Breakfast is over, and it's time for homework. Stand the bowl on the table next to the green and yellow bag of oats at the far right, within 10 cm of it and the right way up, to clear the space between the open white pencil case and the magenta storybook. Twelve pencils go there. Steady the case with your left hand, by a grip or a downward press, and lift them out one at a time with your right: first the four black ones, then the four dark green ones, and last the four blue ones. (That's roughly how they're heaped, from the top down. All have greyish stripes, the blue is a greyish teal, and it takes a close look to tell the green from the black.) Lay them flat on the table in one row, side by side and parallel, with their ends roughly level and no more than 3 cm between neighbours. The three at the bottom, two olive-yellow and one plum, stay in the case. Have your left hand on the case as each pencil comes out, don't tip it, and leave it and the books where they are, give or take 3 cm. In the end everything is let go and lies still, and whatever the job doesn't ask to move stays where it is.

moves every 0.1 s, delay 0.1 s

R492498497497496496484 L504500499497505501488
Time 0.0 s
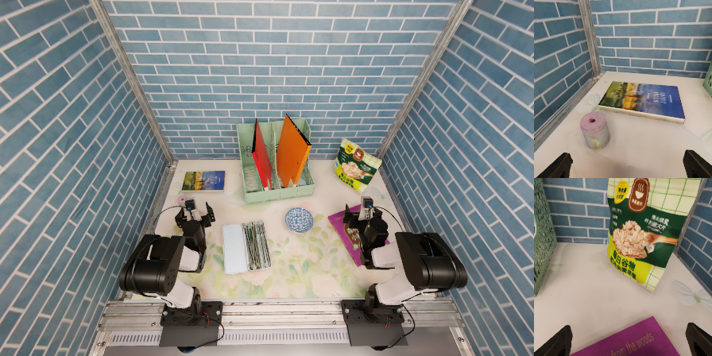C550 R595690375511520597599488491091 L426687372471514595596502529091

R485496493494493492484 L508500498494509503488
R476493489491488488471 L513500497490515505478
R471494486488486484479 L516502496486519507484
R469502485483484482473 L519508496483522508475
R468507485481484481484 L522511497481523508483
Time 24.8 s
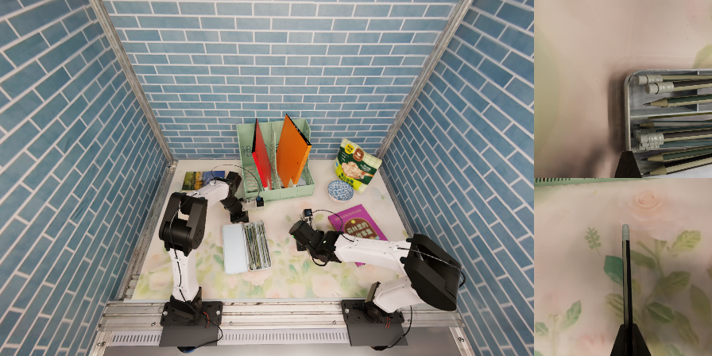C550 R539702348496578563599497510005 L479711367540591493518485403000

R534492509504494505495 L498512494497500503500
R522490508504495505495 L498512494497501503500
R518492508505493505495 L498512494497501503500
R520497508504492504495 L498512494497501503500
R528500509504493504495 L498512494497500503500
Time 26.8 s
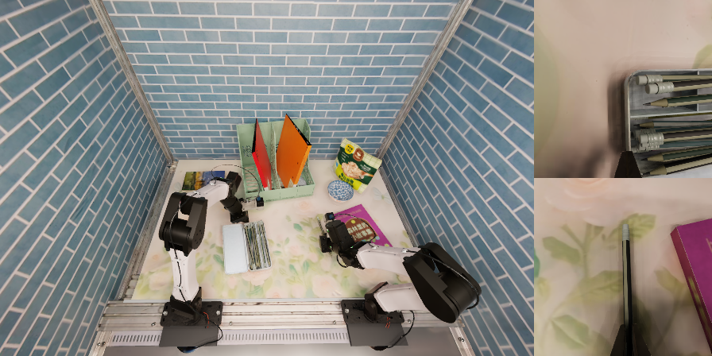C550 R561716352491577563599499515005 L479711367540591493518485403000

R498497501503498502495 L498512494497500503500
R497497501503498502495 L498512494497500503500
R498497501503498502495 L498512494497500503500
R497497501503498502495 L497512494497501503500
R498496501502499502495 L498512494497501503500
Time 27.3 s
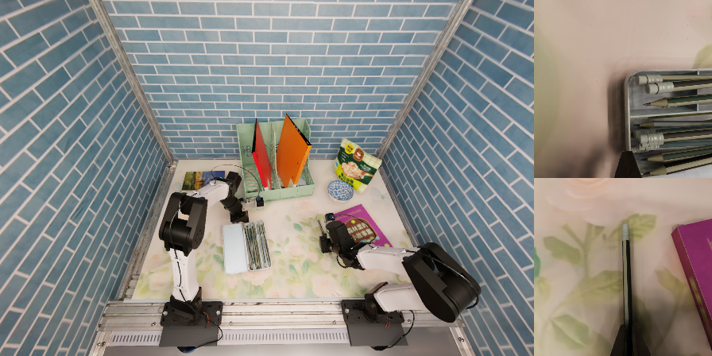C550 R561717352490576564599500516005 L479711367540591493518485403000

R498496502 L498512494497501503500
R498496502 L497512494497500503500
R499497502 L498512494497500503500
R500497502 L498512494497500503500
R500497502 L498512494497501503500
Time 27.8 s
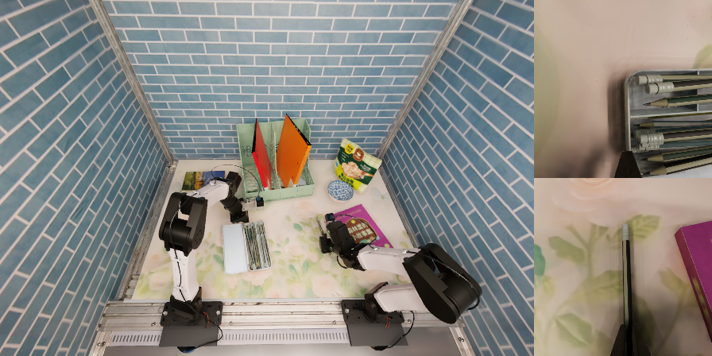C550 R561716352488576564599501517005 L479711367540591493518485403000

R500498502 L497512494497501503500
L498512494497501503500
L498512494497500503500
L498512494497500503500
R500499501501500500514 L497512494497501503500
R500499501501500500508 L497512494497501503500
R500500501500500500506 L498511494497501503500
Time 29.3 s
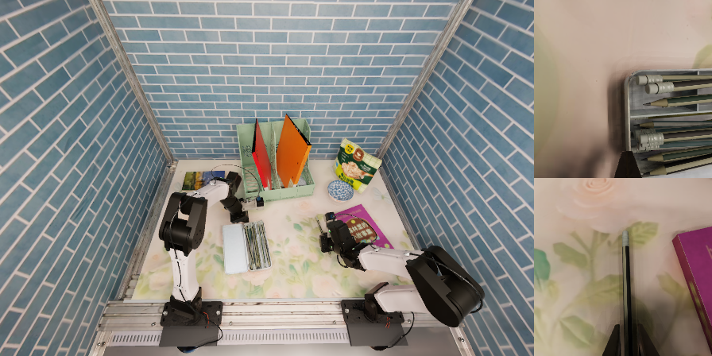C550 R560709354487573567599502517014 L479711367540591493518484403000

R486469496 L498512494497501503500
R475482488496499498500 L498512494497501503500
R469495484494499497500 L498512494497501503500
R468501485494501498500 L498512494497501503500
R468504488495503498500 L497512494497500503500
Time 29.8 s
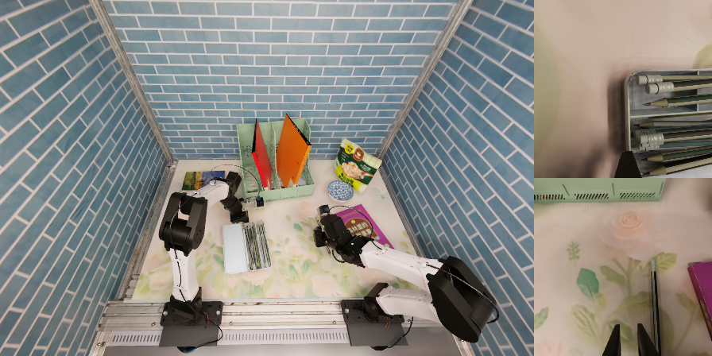C550 R549701352483573566597502522014 L479711367540591493518484403000

R464504489496504499500 L497512494497500503500
R477503493498505499500 L497512494497500503500
R476501494499505500500 L498512494497501503500
R473501494499504500500 L497512494497501503500
R463501492498503499500 L498512494497501503500
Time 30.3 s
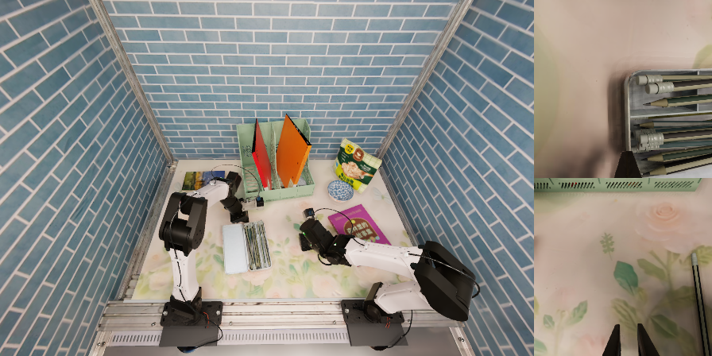C550 R535702349483575564597502523014 L479711367540591493518484403000

R473500494499503499500 L498512494497500503500
R475500495499504499500 L497512494497500503500
R474502494499504499500 L498512494497501503500
R465502493499503499500 L498512494497501503500
R473502493 L498512494497501503500
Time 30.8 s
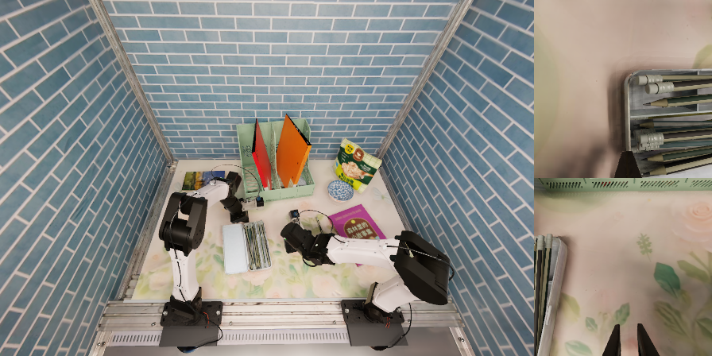C550 R520702346481575563597504524014 L479711367540591493518484403000

R475501493 L497512494497500503500
R473502493499502498500 L497512494497500503500
R464503493499502498500 L498512494497500503500
R474503493 L497512494497501503500
R475503493499502497500 L497512494497501503500
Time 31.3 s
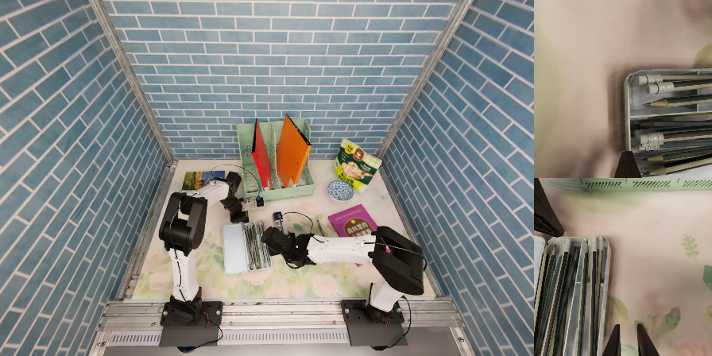C550 R505702344479575562596506526014 L479711367540591493518484403000

R474504492499502497500 L498512494497501503500
R465504492500501497500 L498512494497500503500
R475505491500501497500 L497512494497500503500
R481505492500502496500 L498512494497501503500
R485505494500502496500 L498512494497501503500
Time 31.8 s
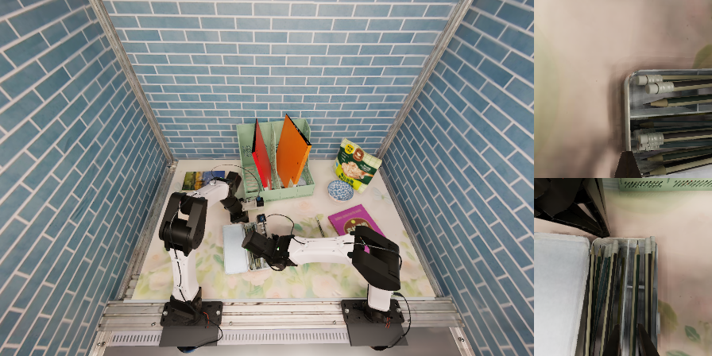C550 R492702342477575562596507527014 L479711367540591493518484403000

R483505495500502496500 L497512494497501503500
R484506493499501496500 L497512494497500503500
R489507494499502496500 L498512494497500503500
R495506495500502496500 L498512494497500503500
R499509495500502496500 L497512494497501503500
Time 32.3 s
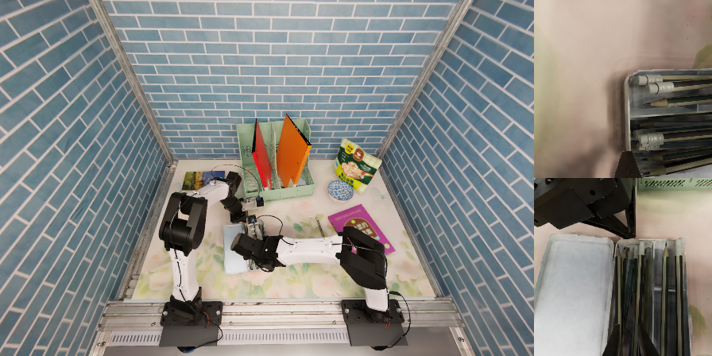C550 R484702341477576561596507527014 L479711367540591493518484403000

R499510495500502496500 L497512494497501503500
R497511495500501496500 L498512494497501503500
R496511495500501497500 L497512494497500503500
R497511495501501497500 L497512494497500503500
R497509495501501497500 L498512494497500503500
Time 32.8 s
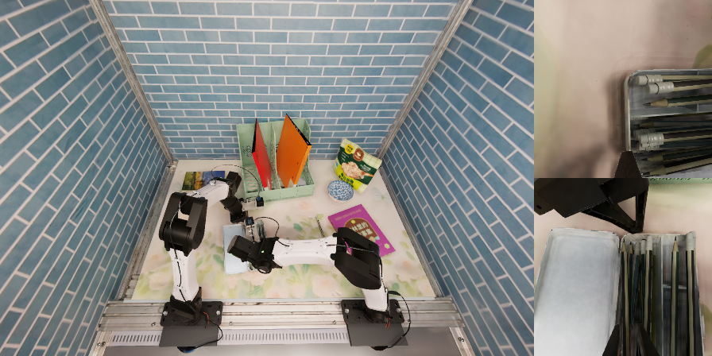C550 R483704340478576561596506527014 L479711367540591493518484403000

R497507496501502497500 L497512494497501503500
R498504498 L497512494497501503500
R500503499 L498512494497501503500
R503505498501502497500 L498512494497500503500
R503505498501501497500 L497512494497500503500
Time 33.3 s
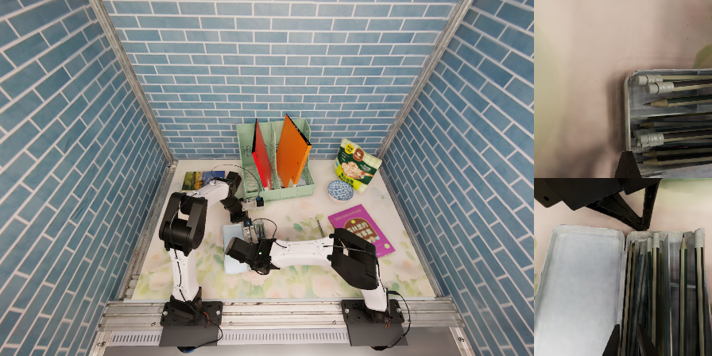C550 R481705339478576561596507527014 L479711367540591493518484403000

R503506498501501497500 L497512494497501503500
R503505498500501497500 L497512494497501503500
R503503498 L498512494497501503500
R502501499 L497512494497500503500
L497512494497500503500
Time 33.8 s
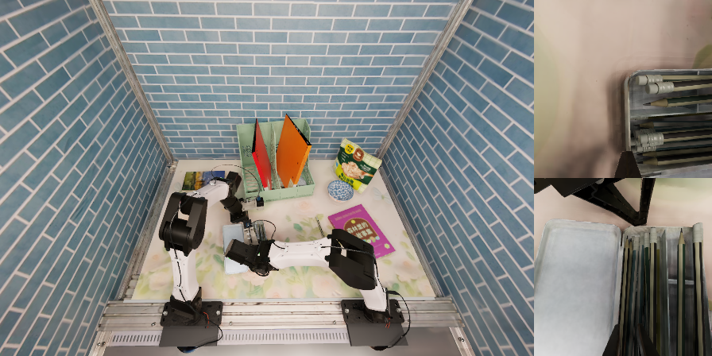C550 R482706339481577561597504526014 L479711367540591493518484403000

L498512494497501503500
L497512494497501503500
L498512494497501503500
L498512494497500503500
L497512494497500503500
R503499501500503500500 L497512494497501503500
R506499501500505500500 L498512494497501503500
R508499501500506500500 L497512494497501503500
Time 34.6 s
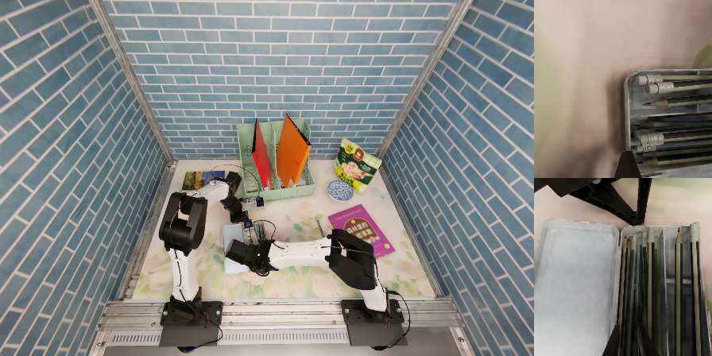C550 R483706339482576562597504524014 L479711367540591493518484403000

R510501501500506499500 L497512494497500503500
R511501501500506499500 L497512494497500503500
R512501501500506499500 L498512494497500503500
R510501501500505500500 L498512494497501503500
R507501501500503500500 L498512494497501503500
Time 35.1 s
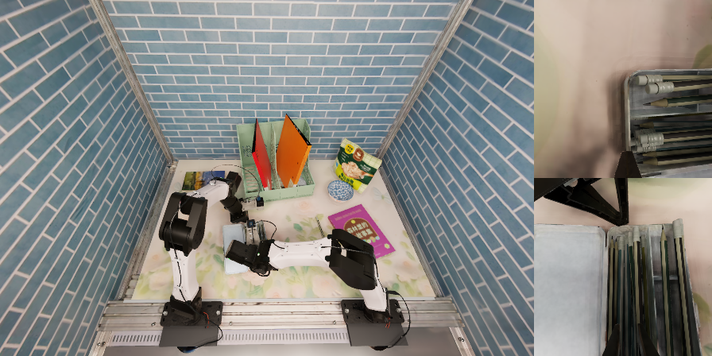C550 R485706339486577563598504517014 L479711367540591493518484403000

R506501501 L497512494497501503500
R506501501 L497512494497500503500
R506501500 L498512494497500503500
R506501500 L497512494497500503500
R506501500 L497512494497501503500
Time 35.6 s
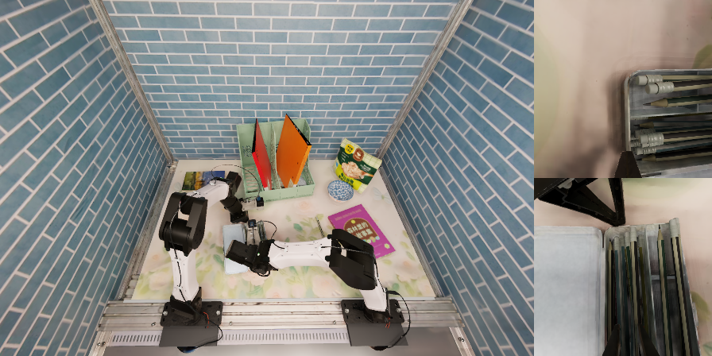C550 R486706339486576563599504516014 L479711367540591493518484403000

R504500501 L497512494497501503500
R502498501 L497512494497501503500
R501496500 L498512494497500503500
R500496500 L498512494497500503500
R500496500 L497512494497500503500
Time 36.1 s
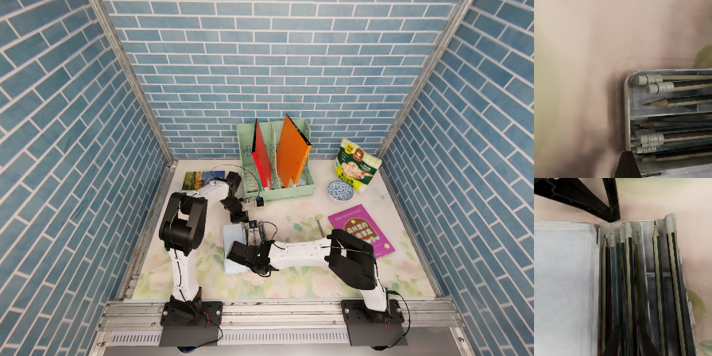C550 R487707339488577563599503516014 L479711367540591493518484403000

R499496500 L497512494497501503500
R499496500 L497512494497501503500
R500497500 L498512494497501503500
L497512494497500503500
L497512494497500503500
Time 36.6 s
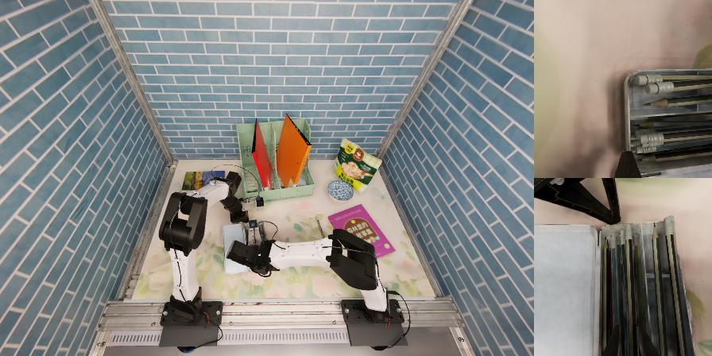C550 R487706339487576563599504516014 L479711367540591493518484403000

L498512494497501503500
L497512494497501503500
L497512494497501503500
R501504500500500499500 L497512494497500503500
R501507500500500498500 L498512494497500503500
R501509500499500497500 L497512494497500503500
R502512499499500497500 L497512494497501503500
R502514499499500496500 L497512494497501503500
R501514499499500497500 L497512494497501503500
R501514500499500497500 L497512494497500503500
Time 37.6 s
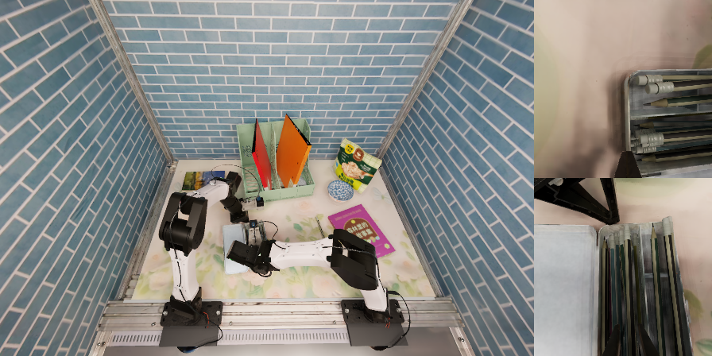C550 R487706339487577563599503516014 L479711367540591493518484403000

R501514500499500497500 L497512494497500503500
R501514499499500497500 L497512494497500503500
R501514499499500497500 L498512494497501503500
R501514499499500497500 L497512494497501503500
R501513500499500497500 L497512494497501503500
R500509500 L498512494497500503500
R499503500 L497512494497500503500
R498499500 L497512494497501503500
R498498500 L498512494497501503500
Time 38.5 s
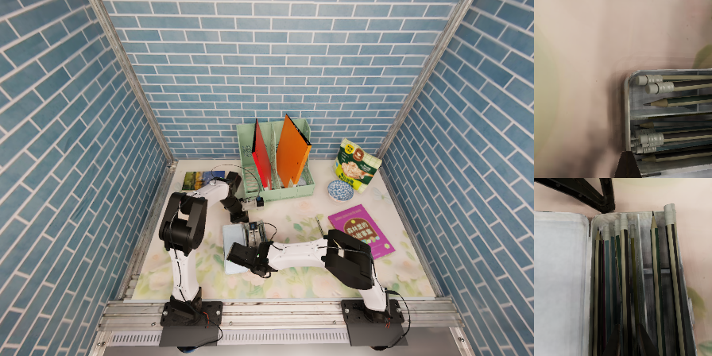C550 R488710339490578562599500516014 L479711367540591493518484403000

R498498501 L498512494497501503500
R498498501 L497512494497500503500
R498498501 L497512494497500503500
R498498500 L497512494497500503500
R498498500 L498512494497501503500
R499498500 L497512494497501503500
L497512494497501503500
L497512494497500503500
L497512494497500503500
R500500500500500500486 L497512494497500503500
R500499500500500500486 L498512494497501503500
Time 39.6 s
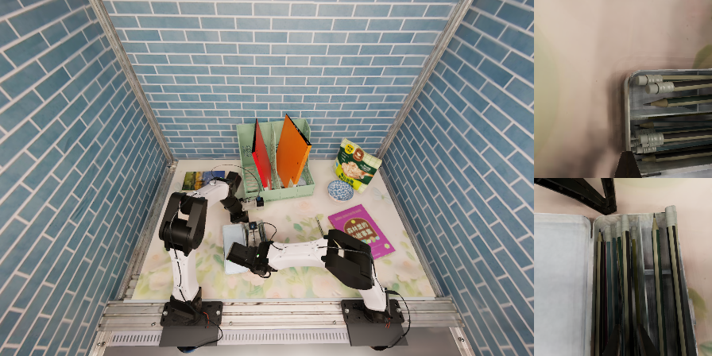C550 R487710339490577562599500516005 L479711367540591493518484403000

R500500500500500500495 L498512494497501503500
R500500500500500500495 L497512494497501503500
R500500500500500500495 L497512494497500503500
R498494500 L498512494497500503500
R497488499501500502495 L497512494497501503500
R497483499 L497512494497501503500
R501481499 L498512494497501503500
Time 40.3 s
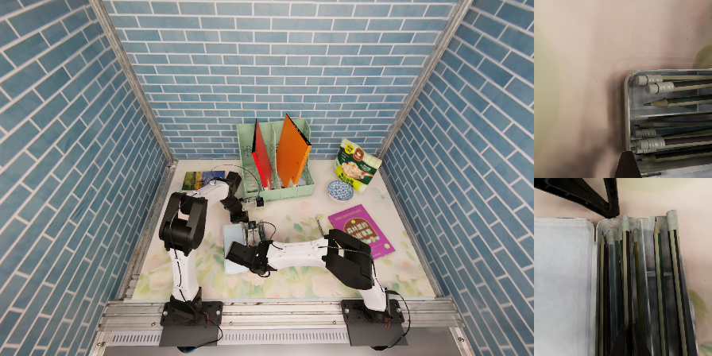C550 R487709339489577562599500516005 L479711367540591493518484403000

R508473500 L497512494497500503500
R515466501 L497512494497500503500
R529470504501500502495 L497512494497501503500
R541480505 L497512494497501503500
R549494507 L497512494497501503500
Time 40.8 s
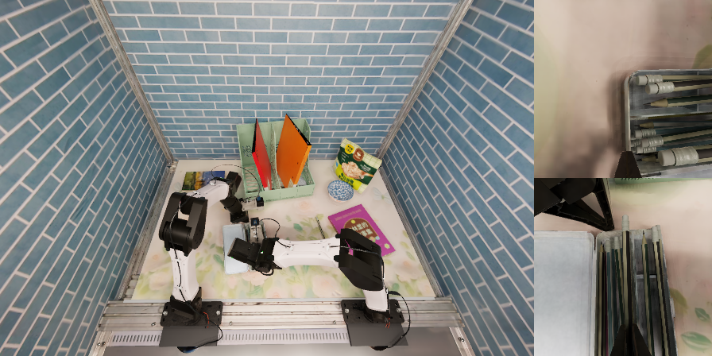C550 R493700339489577563599502515005 L479711367540591493518484403000

R546499508 L497512494497500503500
R541498507500498501495 L497512494497500503500
R539496506500497502495 L497512494497500503500
R523495504500497503495 L497512494497501503500
R524495504500496503495 L497512494497501503500
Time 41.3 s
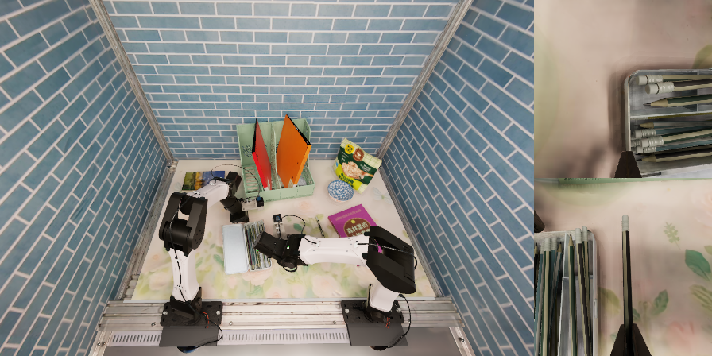C550 R513701342494577563599498513005 L479711367540591493518484403000

R527497505500496503495 L497512494497501503500
R538499506500497502495 L497512494497500503500
R540497507500497503495 L497512494497500503500
R538496506501496503495 L497512494497500503500
R537497506501495503495 L497512494497501503500
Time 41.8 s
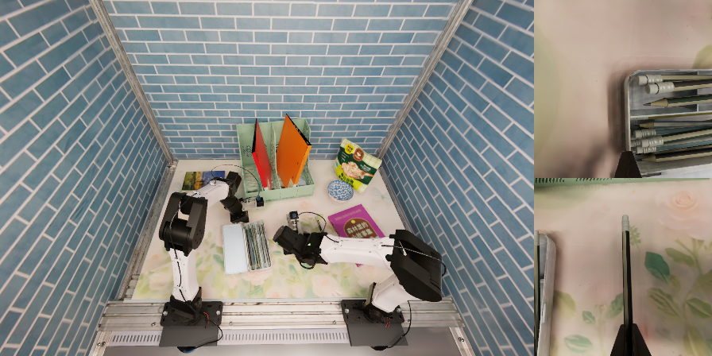C550 R530701345494578563599498512005 L479711367540591493518484403000

R537498506501495503495 L498512494497501503500
R536499506501495503495 L497512494497501503500
R536500506500494502495 L497512494497500503500
R534504506501494502495 L497512494497500503500
R534508505501493502495 L497512494497500503500
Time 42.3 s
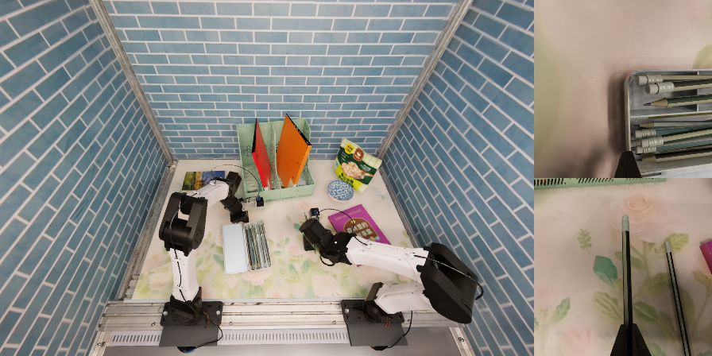C550 R547701348494578563599499511005 L479711367540591493518484403000

R526510503501493502495 L497512494497501503500
R516515502501493503495 L497512494497501503500
R504517503502492504495 L497512494497501503500
R501519502502493504495 L497512494497500503500
R497513503502494504495 L497512494497500503500
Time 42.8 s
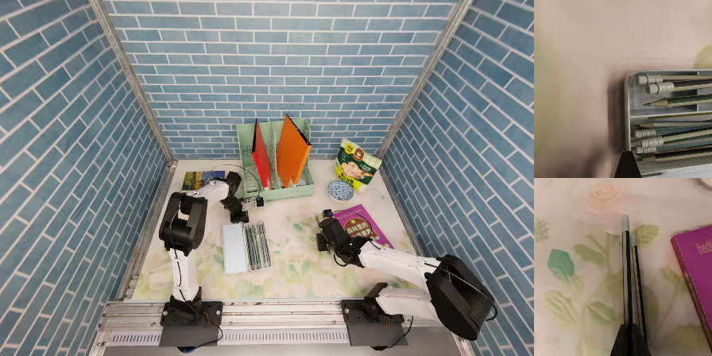C550 R558708349494579561599498513005 L479711367540591493518484403000

R495511503503495504495 L497512494497500503500
R493510503503496504495 L497512494497501503500
R495512502502496503495 L497512494497501503500
R495511501502497503495 L497512494497501503500
R496508501503497503495 L497512494497500503500
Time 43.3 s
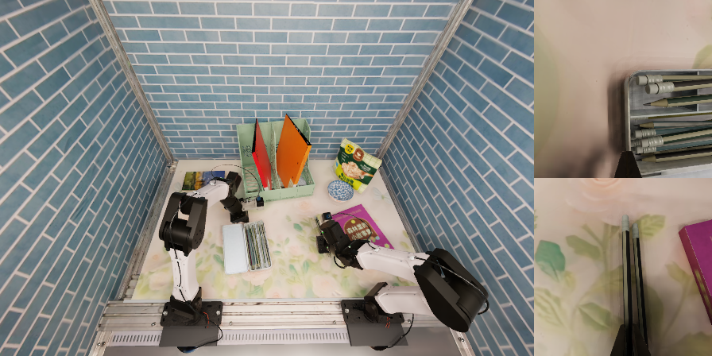C550 R558713349492579561599499515005 L479711367540591493518484403000

R496508501503497503495 L497512494497500503500
R496508501502497503495 L497512494497500503500
R496508501502498503495 L497512494497501503500
R496505500502498503495 L497512494497501503500
R497503500502498503495 L497512494497501503500
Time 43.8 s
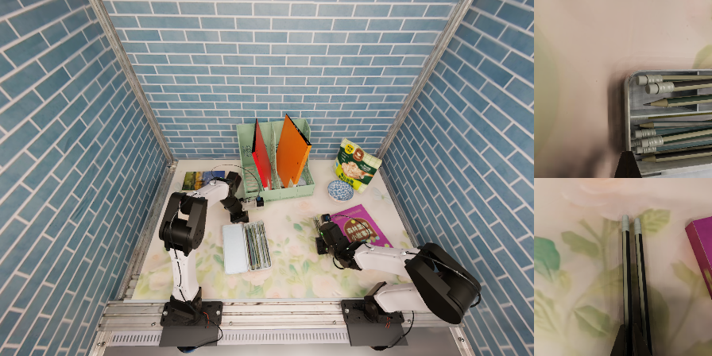C550 R557716350491578562599499515005 L479711367540591493518484403000

R497501499501498502495 L497512494497500503500
R497502499501498502495 L497512494497500503500
R498502498501498502495 L497512494497501503500
R498502498501498502495 L497512494497501503500
R498501498 L498512494497501503500
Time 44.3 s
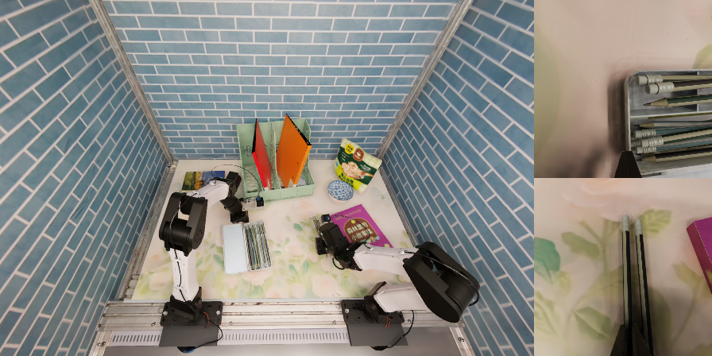C550 R557716349491577563599500515005 L479711367540591493518484403000

R497500500 L497512494497500503500
R498499501 L497512494497500503500
L497512494497500503500
L498512494497501503500
L497512494497501503500
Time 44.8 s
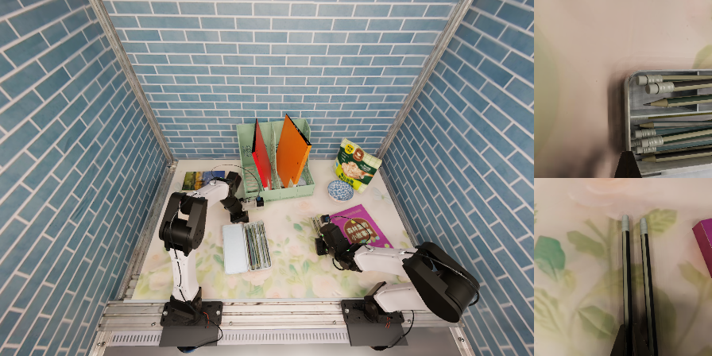C550 R556716349488577563599501517005 L479711367540591493518484403000

L497512494497501503500
L497512494497500503500
R500500500500500500514 L497512494497500503500
R500500500500500500509 L497512494497500503500
R500500500500500500507 L497512494497501503500
L497512494497501503500
L497512494497501503500
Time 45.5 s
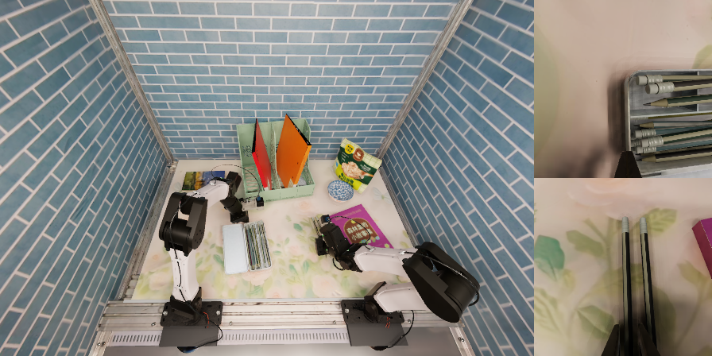C550 R557716349488577563599501517015 L479711367540591493518484403000

L497512494497500503500
R499491502 L497512494497500503500
R497482504501500501500 L497512494497501503500
R497468504 L497512494497501503500
R495458504 L497512494497501503500
R482464501 L497512494497500503500
R471478496497499498500 L498512494497500503500
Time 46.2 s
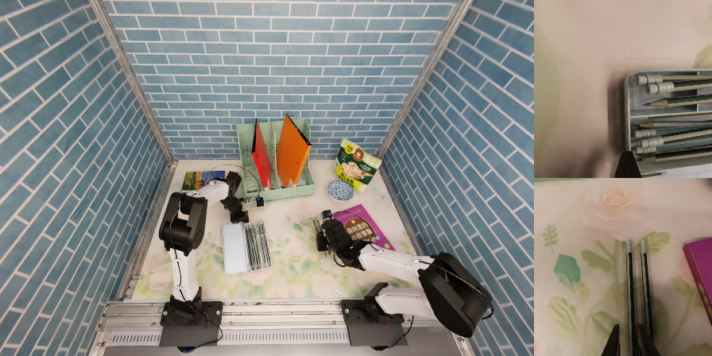C550 R554704352486573567598504517015 L479711367540591493518484403000

R464491492495500497500 L497512494497500503500
R464499493496502497500 L497512494497501503500
R464500496498504498500 L497512494497501503500
R462500499499505499500 L497512494497501503500
R473498501500506500500 L497512494497500503500
